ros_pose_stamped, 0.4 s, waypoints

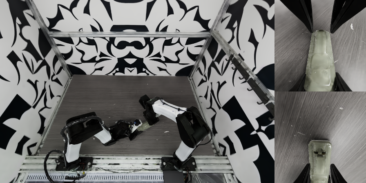R 254 -152 55, 7 -5 -100, -86 -51 -4, 35. L 216 -75 12, 42 -77 -48, -88 -47 0, 50. Camera -135 -49 871, 62 -1 -78, 0 -100 1
right_pose: {position: {x: 0.2542, y: -0.1518, z: 0.0545}, orientation: {x: 0.867, y: -0.497, z: 0.045, w: 0.004}}
right_gripper: {position: 0.0346}
left_pose: {position: {x: 0.2160, y: -0.0748, z: 0.0123}, orientation: {x: 0.738, y: -0.442, z: 0.439, w: 0.260}}
left_gripper: {position: 0.0496}

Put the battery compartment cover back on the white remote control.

right_pose: {position: {x: 0.2532, y: -0.1481, z: 0.0570}, orientation: {x: 0.866, y: -0.500, z: -0.003, w: 0.003}}
right_gripper: {position: 0.0338}
left_pose: {position: {x: 0.2178, y: -0.0739, z: 0.0121}, orientation: {x: 0.743, y: -0.441, z: 0.436, w: 0.253}}
left_gripper: {position: 0.0383}
